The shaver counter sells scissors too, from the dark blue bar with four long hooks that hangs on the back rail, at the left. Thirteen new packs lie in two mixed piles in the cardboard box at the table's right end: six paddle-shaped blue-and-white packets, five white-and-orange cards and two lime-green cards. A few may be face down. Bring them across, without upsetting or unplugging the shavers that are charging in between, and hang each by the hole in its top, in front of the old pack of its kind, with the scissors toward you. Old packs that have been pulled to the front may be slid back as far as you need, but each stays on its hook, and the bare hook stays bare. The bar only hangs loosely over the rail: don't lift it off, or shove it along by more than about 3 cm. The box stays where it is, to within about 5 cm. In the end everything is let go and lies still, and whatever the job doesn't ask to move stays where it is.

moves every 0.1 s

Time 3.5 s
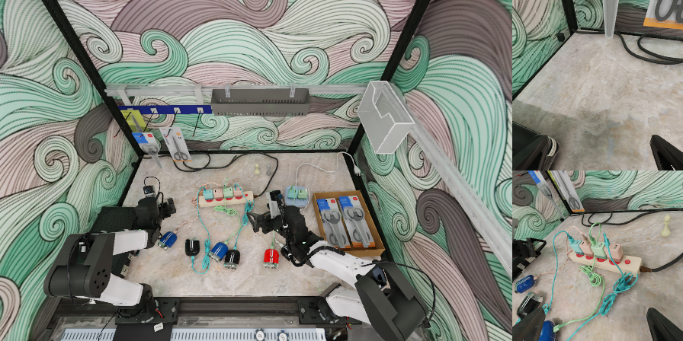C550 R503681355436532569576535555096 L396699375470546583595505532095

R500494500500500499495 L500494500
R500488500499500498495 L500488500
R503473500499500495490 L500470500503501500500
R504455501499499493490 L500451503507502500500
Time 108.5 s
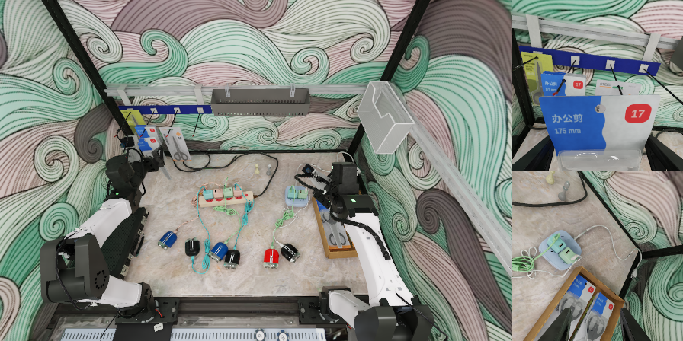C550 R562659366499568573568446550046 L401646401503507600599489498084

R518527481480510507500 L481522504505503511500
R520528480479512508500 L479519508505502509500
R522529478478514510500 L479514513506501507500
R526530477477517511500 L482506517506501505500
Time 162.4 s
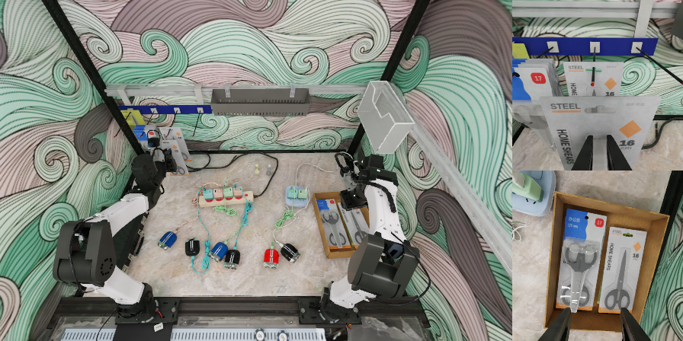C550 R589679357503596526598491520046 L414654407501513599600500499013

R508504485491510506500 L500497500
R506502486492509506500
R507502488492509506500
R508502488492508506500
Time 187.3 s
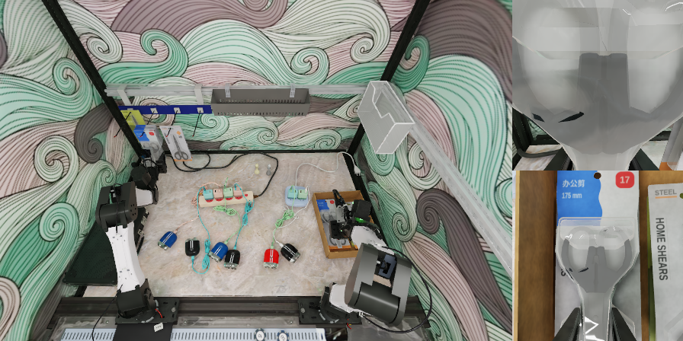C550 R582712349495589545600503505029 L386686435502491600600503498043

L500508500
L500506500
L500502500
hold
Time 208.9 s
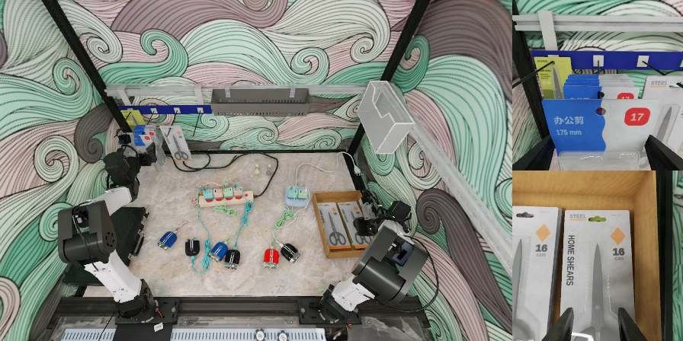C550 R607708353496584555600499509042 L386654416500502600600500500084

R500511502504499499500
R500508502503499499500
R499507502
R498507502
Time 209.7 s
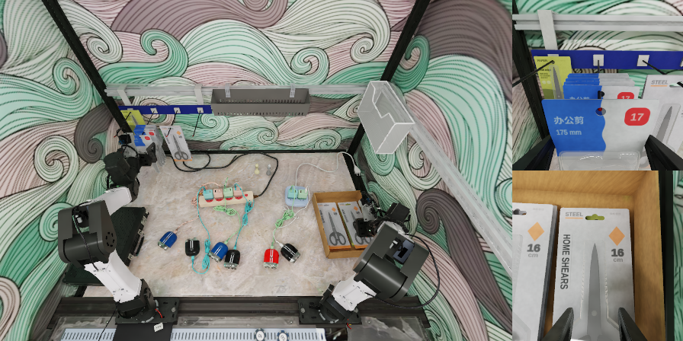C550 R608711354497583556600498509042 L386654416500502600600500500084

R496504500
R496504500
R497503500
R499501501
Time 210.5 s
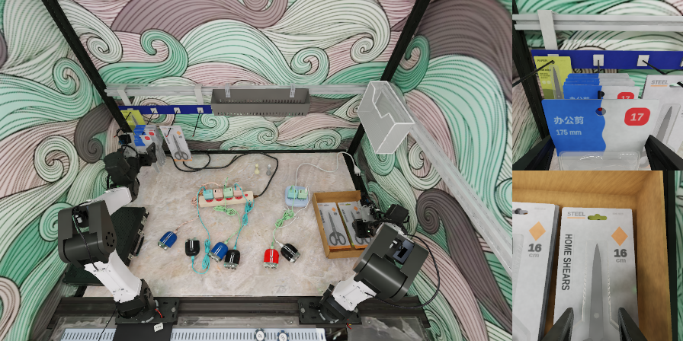C550 R607711354497582557600498510042 L386654416500502600600500500084

R500502500 L500500501
R500504500 L500501502
R501505500499500501500 L500501503
R501505500499501502500 L500500503
R502504501 L501499504
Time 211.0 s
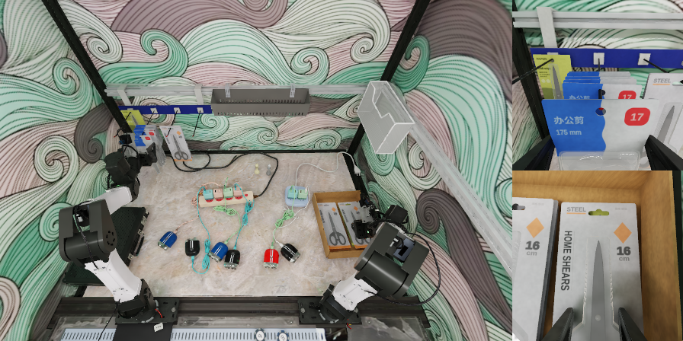C550 R607713353495582556600499510042 L386655417500503600600500500084

R502502501 L501498504
R503501501 L501498504
R503501500 L501499503
R503501499
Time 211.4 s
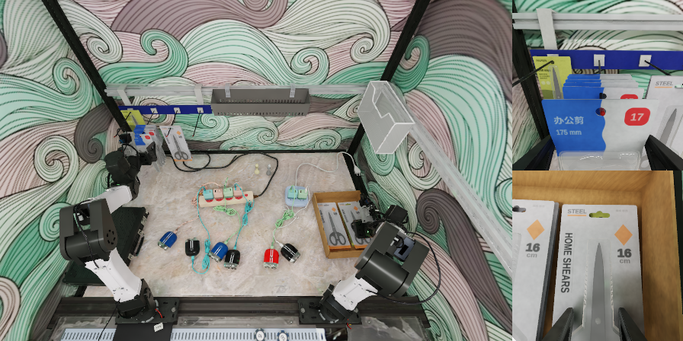C550 R607713354495582557599499510042 L385654418500502600600500500084

R503501499
R503501499
R503501499
R502500499 L502499501
R502500499
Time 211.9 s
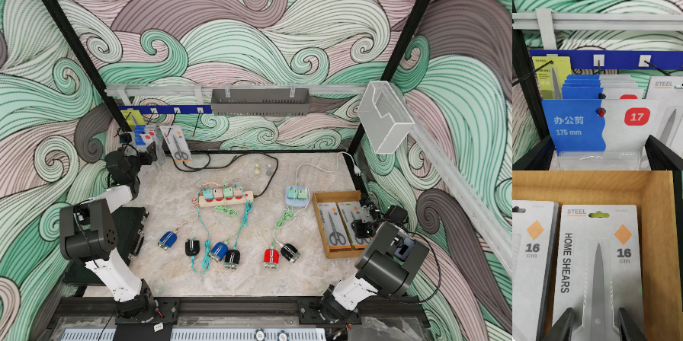C550 R607714354494582557600500510042 L386654418500502600600500500084

R502500499
R502500499
R502500499
R502500499
R502500499
hold
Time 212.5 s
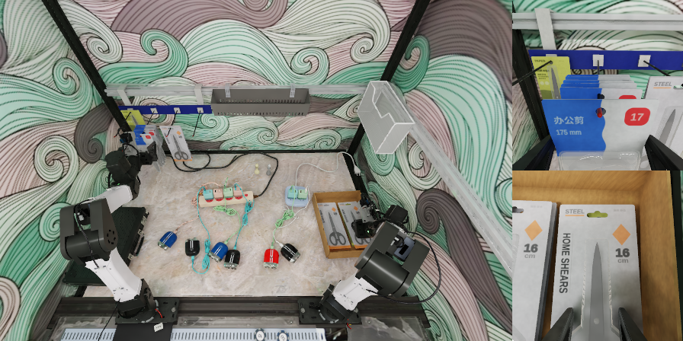C550 R607713354495582557600500509042 L386654418500502600600500500084

hold
hold
hold
R500500499499499500495 L500502501
R500501499499499500495 L500503503
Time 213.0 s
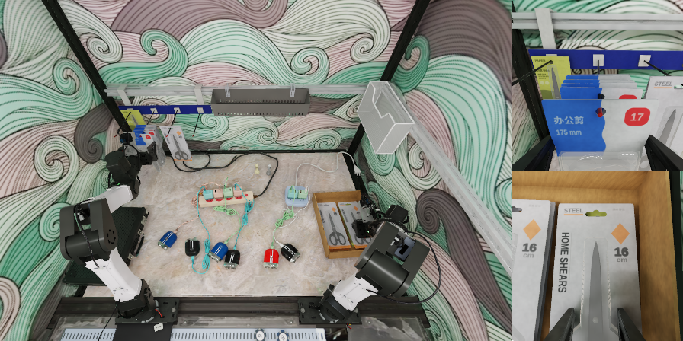C550 R607713354495582556600500509040 L386654418500502600600500500084

R500501500499499500490 L500504507
R499500500500499500490 L500503509
R499500500500499500490 L500501509
R499500500500499500490 L500500507
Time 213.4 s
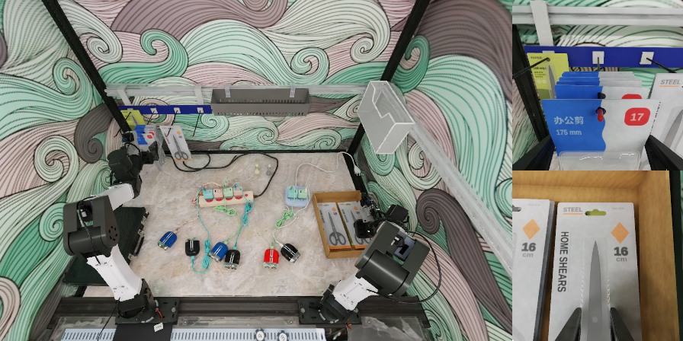C550 R608713354495583556600500509026 L386656421500503600600500500084

R499500500500500500490 L500500507502501500500
R499500500500500500490 L500500508
R500500500500500500490 L500500508
R500500500500500500495 L501500505
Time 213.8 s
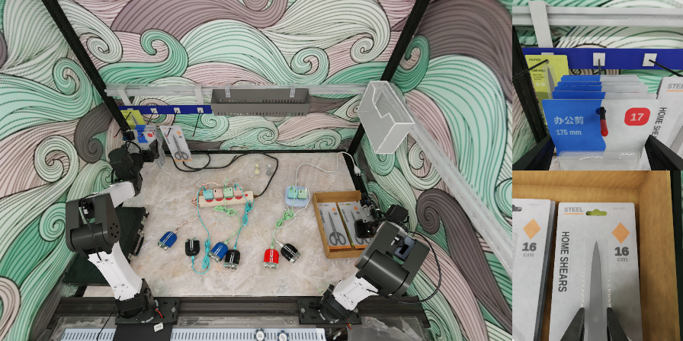C550 R607713354495583556600500509020 L385656424500502600600500500084

R499501500500500500495 L501500502
R500500500500500500495
R500500500500500500505
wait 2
R500494500 L501500499500501500514
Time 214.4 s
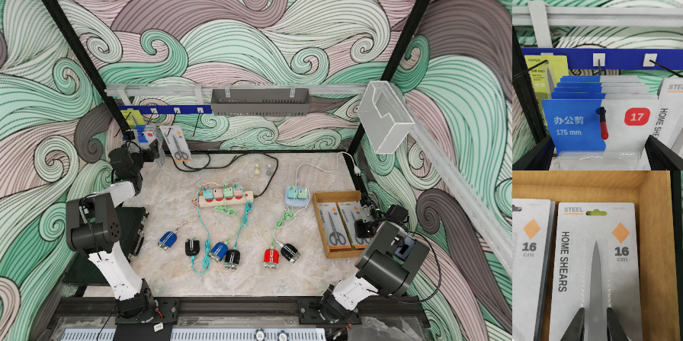C550 R607713354495583556600500509020 L385656424500502600600500500084

R500488500 L501500499500501500513
R499474500 L500500491500500500509
R499459501501499499500 L500501483
R498457502503499498500 L500501481
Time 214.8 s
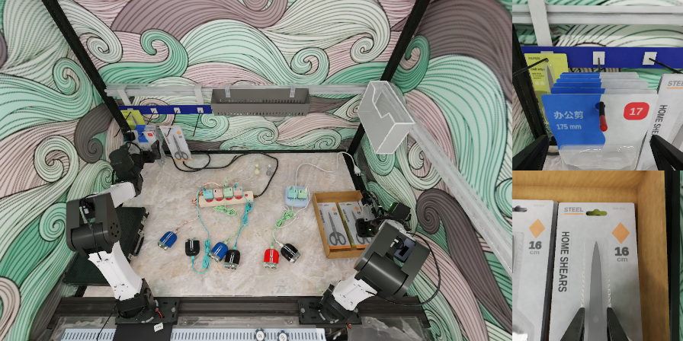C550 R608709353495584554600501508020 L386658423500503600600500500095

R495451505505497496500 L504498471500500499500
R490452504505495495500 L507488463502500498500
R489450504505495494500 L508484458503500497500
R485446507507492491500 L515481458504500494500
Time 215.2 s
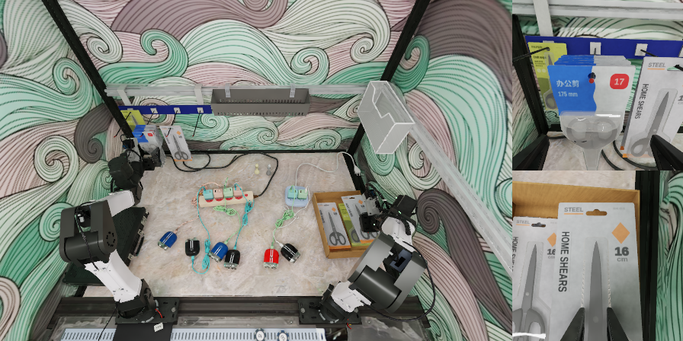C550 R607697353498583556599495511020 L388658413501504600600497500095

R481446509509490489500 L522483460503500490500
R480450508509489489500 L525488464502500488500
R479452508510489488500 L531488468501500486500
R480452509510489487500 L532490470501498484500
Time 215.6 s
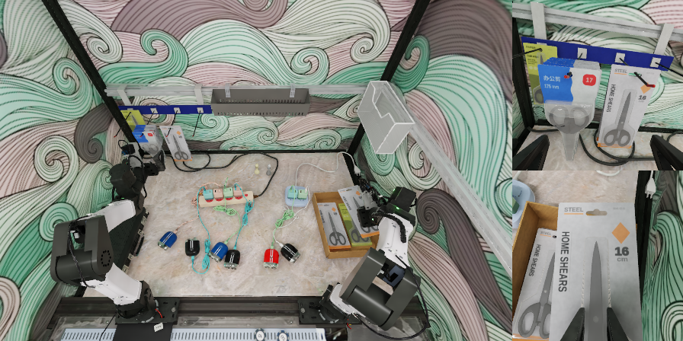C550 R601685355501580560597484520020 L398654404504501600599486497095

R480450509511489486500 L533492470500498482500
R478451510512488486500 L533494470499498481500
R477453511512488486500 L530496471498497480500
R476455511512488487500 L529499471496497480500
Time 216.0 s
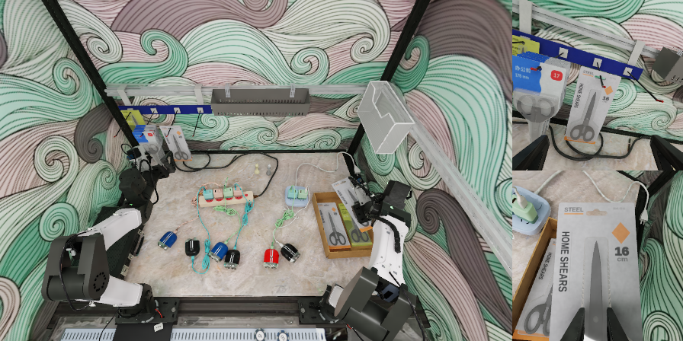C550 R595675357503575566591471529020 L412649396506498600595469494095

R474459511513487488500 L529502471495498480500
R472461511514487488500 L528503471495499480500
R471464512514487488500 L527505471494499481500
R469466513515486488500 L527506472494499481500
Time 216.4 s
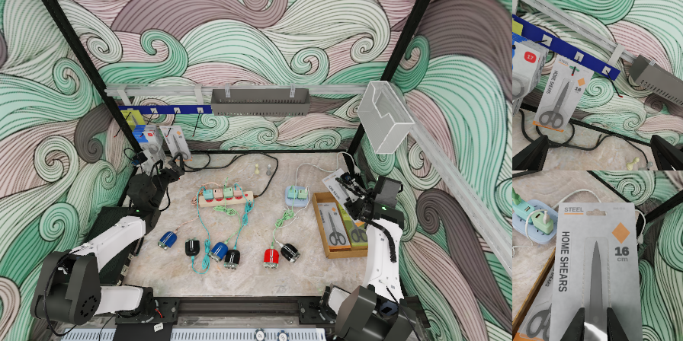C550 R586667359501570572583460538020 L425646388509497600587451490095

R469468514515486489500 L528506472493500482500
R470470513515487490500 L526507473493500482500
R469471513516487490500 L526508473493500482500
R468470513516487490500 L526509472492500482500
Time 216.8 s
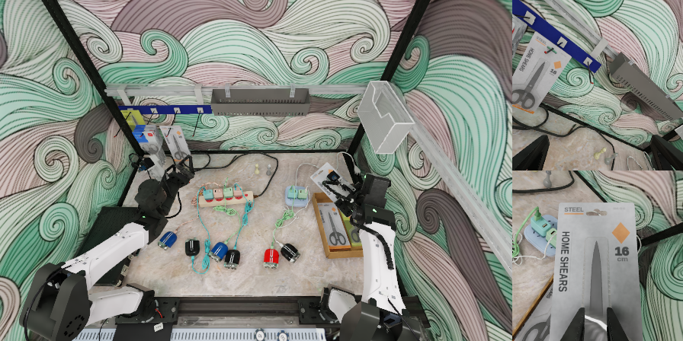C550 R578663361496564576574451545020 L436643382513496599577437487095

R468469513517487490500 L525509473492501483500
R467467514518487491500 L525508475492501483500
R466466513519486491500 L526509477492500483500
R468467513519487492500 L525510479492500485500
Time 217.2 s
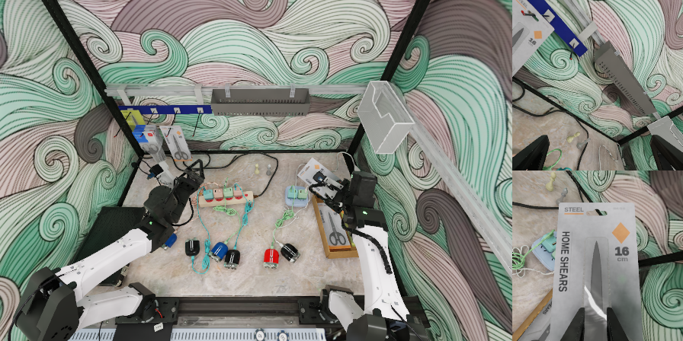C550 R567659364490558581563441550020 L449642374519497598563424486095

R466467513520487492500 L526508485493499484500
R464468513520487493500 L527504492493498483500
R465469512520488494500 L527502497494498484500
R463470513522487494500 L529502505495496484500
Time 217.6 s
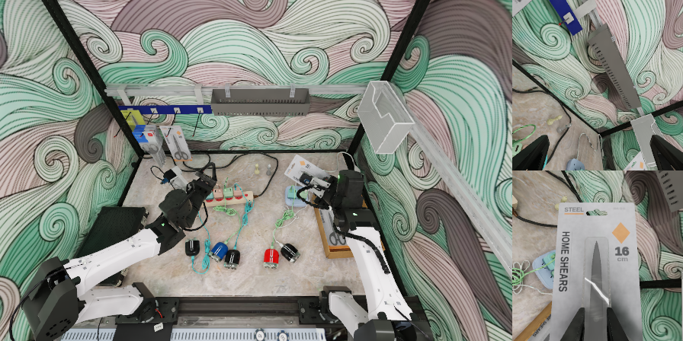C550 R555655368481549585550430551020 L463643370523500597548413489095

R460472514523487495500 L528502511495495484500
R463473513522488496500 L524501513496494485500
R461473514523488497500 L516498514497494488500
R459474515524489497500 L508497514499493490500
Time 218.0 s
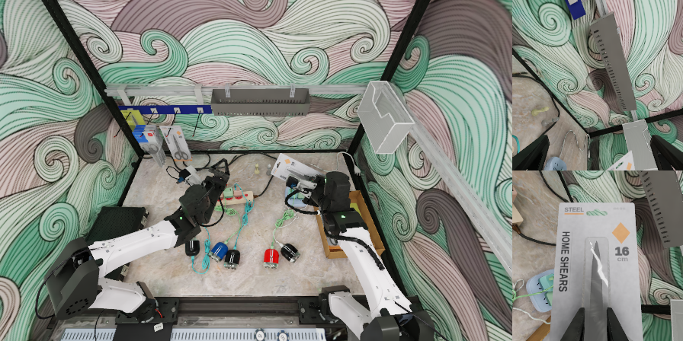C550 R543655371472539587539421548020 L473644375520501598536407494095

R459476514523489498500 L506497514499494493500
R458475514524489499500 L503499513499495496500
R458471515525490500500 L500500511499496498500
R456470514526490501500 L497500510499496499500
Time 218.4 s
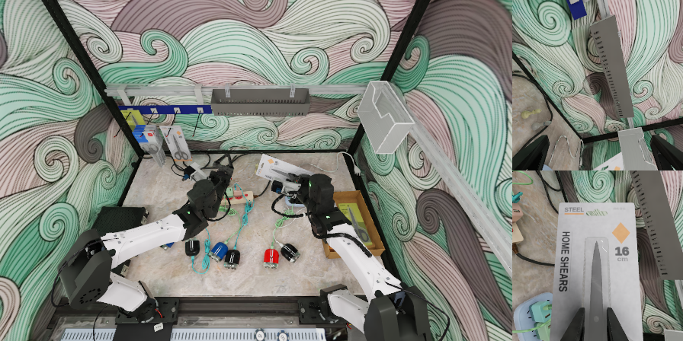C550 R530656375462530587530414542020 L475643379517501599531405495095

R455470513526490502500 L495501508499497500500
R455469512527491503500 L495501507499497501500
R454467511527491504500 L494501506499497501500
R468466507523494505500 L494502505499497501500
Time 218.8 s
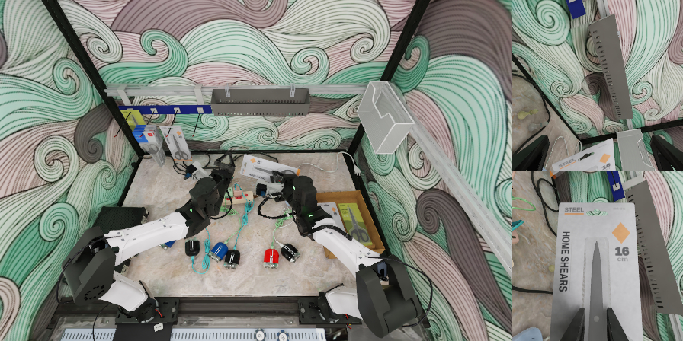C550 R515657379453519586524409533020 L476642380516500599530405495095

R469465506523495506500 L493503505499497502500
R466465506524495506500 L492503504499497502500
R458469507524494506500 L492502504499497502500
R465469505521494506500 L492502504499497501500
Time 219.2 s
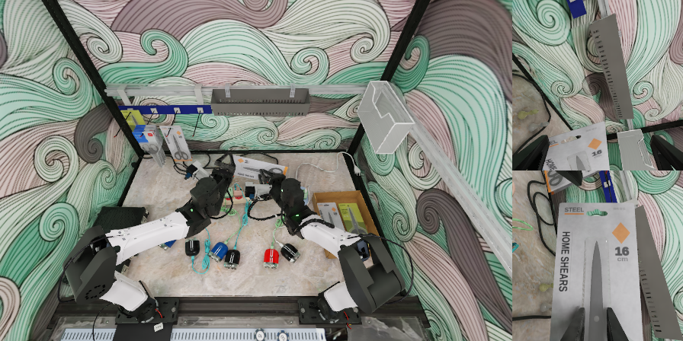C550 R504660382447510584522405525020 L476643381516501599531405496095

R473460504522496508500 L492501504499497501500
R477452504522497509500 L493502503
R476452503521497509500 L496503502
R479459501519497508500 L498503501
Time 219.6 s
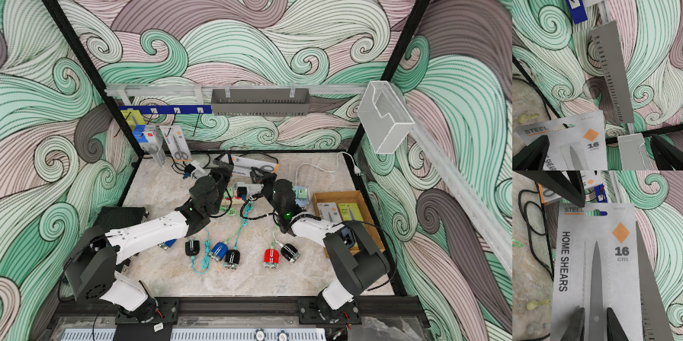C550 R497658384444500583522404515020 L475642382514501599531405496095

R483463499517498508500 L499503500
R486465499515498507500 L500502500
R490465498513498507500
R491464498513498507500
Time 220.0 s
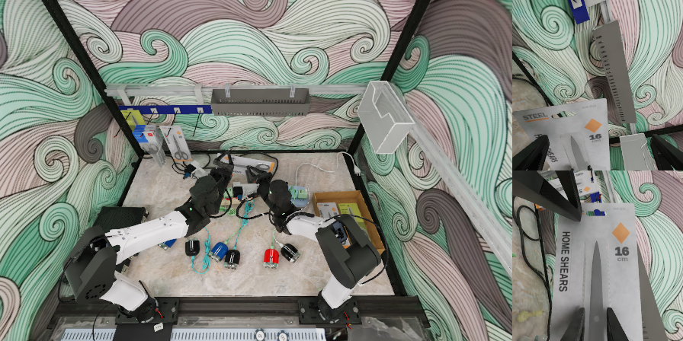C550 R493657385443495582523403510020 L475643382513502599532405497095

R491466497512498507500
R488469497512498507500
R490471496511498507500
R493470496510498507500
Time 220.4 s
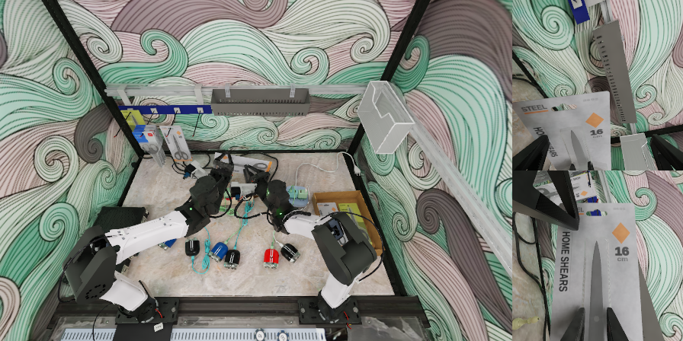C550 R491656386443493582524403508020 L475643382513502599532405497095

R496470496509499507500
R497469496509499507500
R497470496509499506500
R497470496509499506500
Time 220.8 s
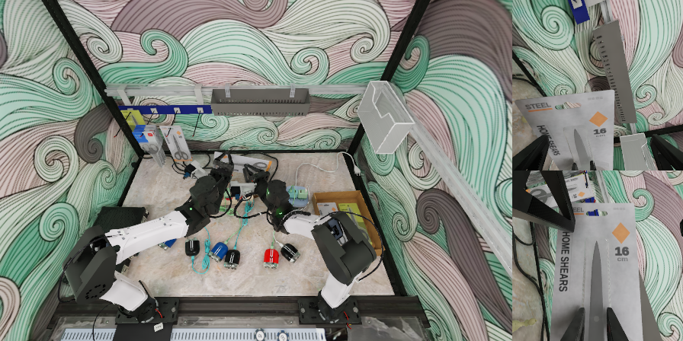C550 R491654386443490581525403506020 L475643382513502599532405497095

R497474496508499506500
R498480496506499504500
R500488497503499503500
R499492498
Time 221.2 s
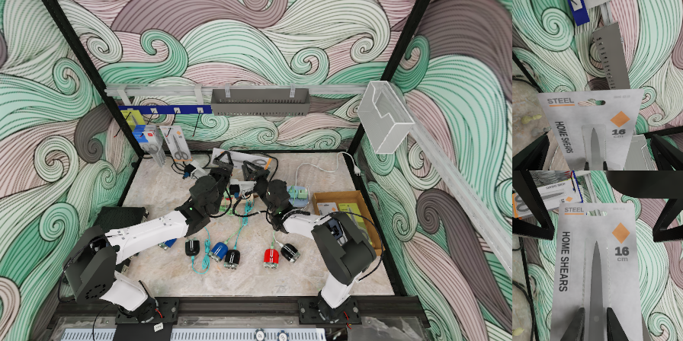C550 R490650385443484581528404501020 L474643382512502599531405498095

R499494498
R499496498
R499496498
R499496498
R499496498
R499496498
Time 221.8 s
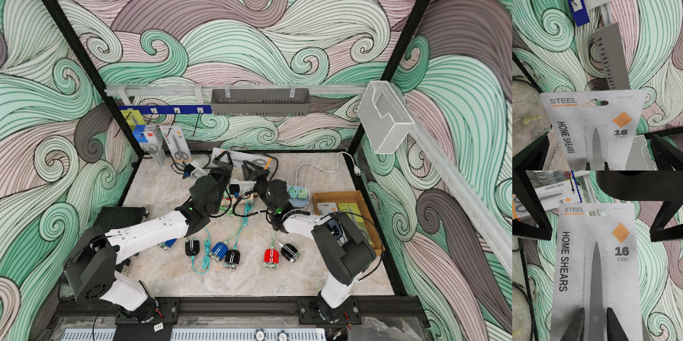C550 R490650385443484580529404501020 L474643382512501599531405498095

R500497499
R500497499
R500497499
hold
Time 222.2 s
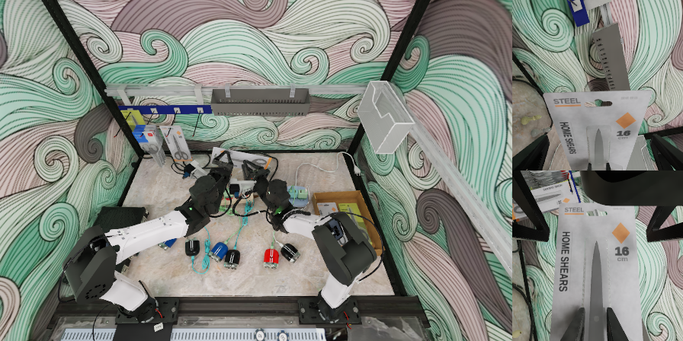C550 R490649385443483580529404501020 L474643382512501599531405497095

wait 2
R500502500
R500502500
R500502500
R500502500
R500502500
R500502500
R500502501
R500502501
R500502500
R500502500
R500502500
L499501502500500500495
L499500505500499499495
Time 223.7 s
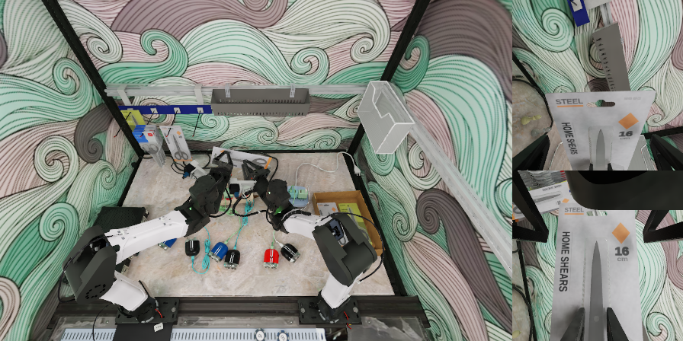C550 R490649385443483580529404501020 L474643382513501599531405497093

L499500506500499499490
L500500508500499499490
L500499509500498499490
L501498509501498499490
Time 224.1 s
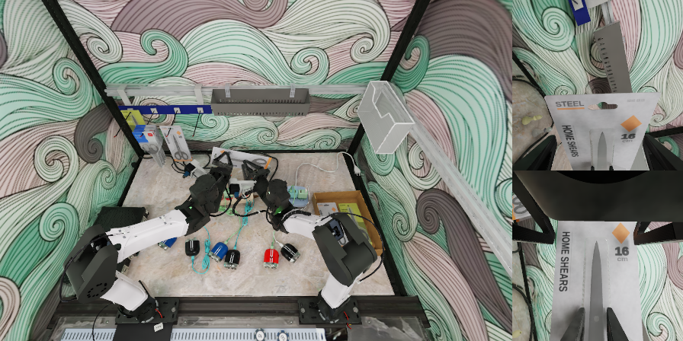C550 R490649385443483580529404501020 L474643383513502599532405498079

L501497507501498499490
L500498505501498499490
L500498504501498499490
L500498504501498499490
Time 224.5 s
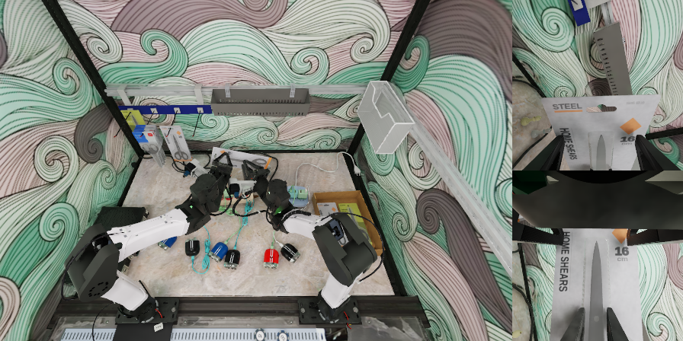C550 R490649385443483580529404501020 L474643384512502599531405498065

L501498504501498499490
L500498503501499499490
L499498502501499499490
L499497501501499499490
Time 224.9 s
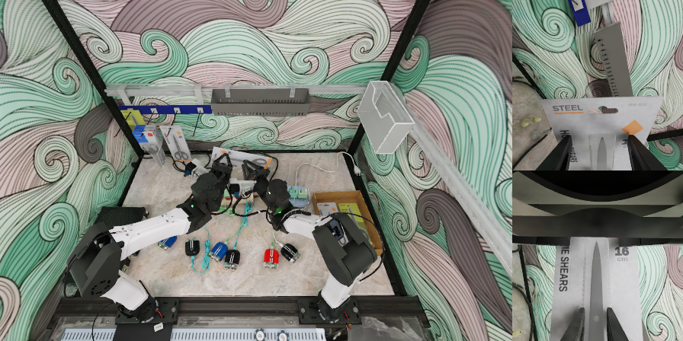C550 R491649385443483580529404501020 L474643385512502599531405498050

L500497500501499499490
L500497500501500499492
L499497500501500499495
L499497500
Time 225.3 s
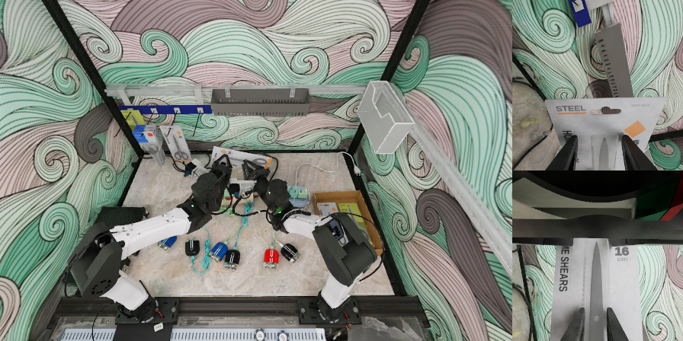C550 R491648385443483581529404500020 L474644385511502599531405498041

L500497500
L500497500
L500497500
L500497500
R499502500 L500498500500500499495
L500498500500500500495
R499502500 L500498500500500500490
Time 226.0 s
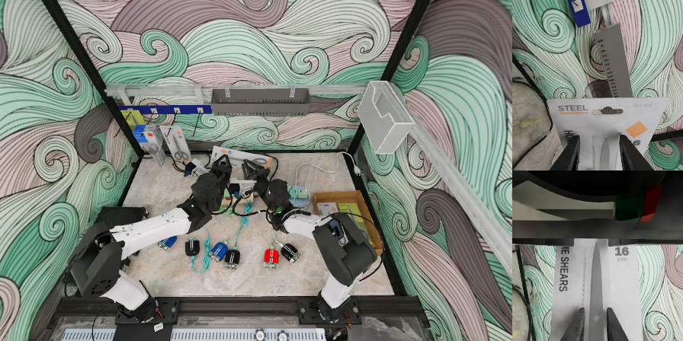C550 R491648385443482580530405500020 L474643385511501599531405498035

R499503500 L500498500500500500490
R499503500 L500498500500500500490
R499503500 L500499500500500500490
R500503500 L500499500500500500490
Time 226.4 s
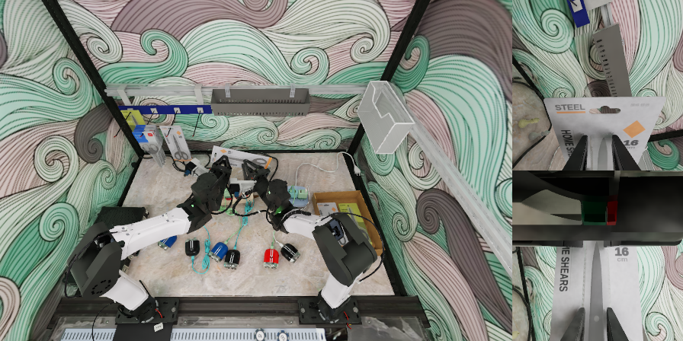C550 R491648385443482580530405500020 L474643385511501599531405498021

R500503501 L500500500500500500490
R500503501 L500500500500500500491
R500502501 L499502499500500500492
R501502501 L499502499499500500494
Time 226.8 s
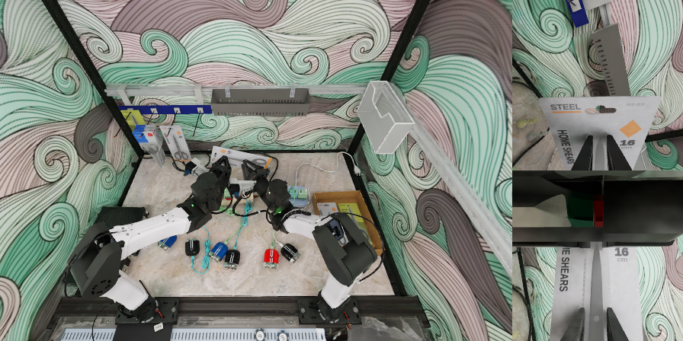C550 R490648385443482580530404500020 L474642385511501599530405497013

R501502501 L499502499499500500495
R501502501 L499502499500500500495
R500502501 L499502499499500500505
R500502501 L499502499
R501502501 L500502499
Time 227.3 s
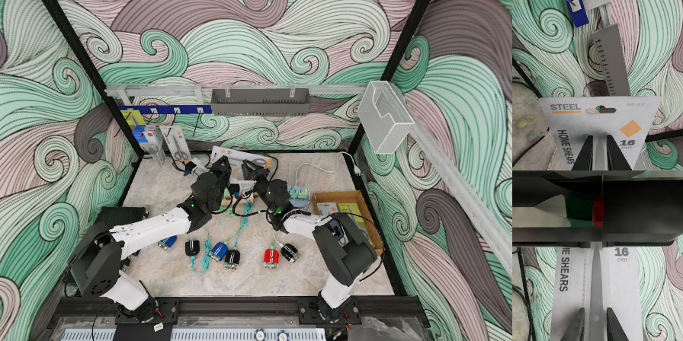C550 R490648385442482580530404500020 L474642385511501599530405497013

R501502501 L499502499
L499502499
L500502499
hold
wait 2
